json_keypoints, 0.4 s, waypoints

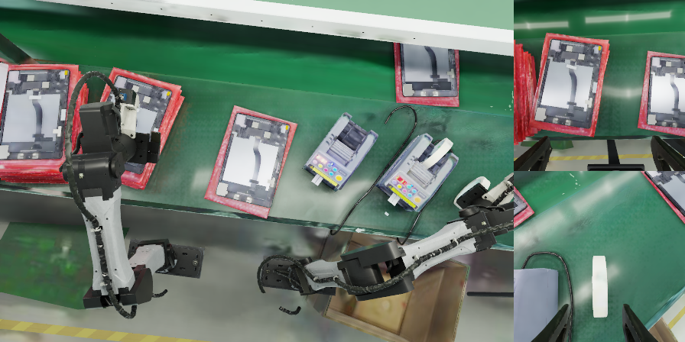R 262 -610 156, 52 -40 -75, -61 -79 0, 50. L 272 231 306, 47 1 -88, -2 -100 -2, 93. Camera 74 -61 1219, 17 2 -99, 12 -99 0
{"right": {"points": [199.1, -561.1, 246.5, 283.2, -582.2, 156.6, 240.5, -637.1, 156.4]}, "left": {"points": [215.7, 229.9, 411.5, 271.2, 174.7, 304.4, 273.2, 287.9, 307.0]}}

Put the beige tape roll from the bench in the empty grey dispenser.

{"right": {"points": [200.0, -570.0, 214.6, 285.3, -588.8, 125.2, 243.5, -644.6, 124.3]}, "left": {"points": [215.7, 229.9, 411.6, 271.3, 174.7, 304.5, 273.3, 287.9, 307.1]}}
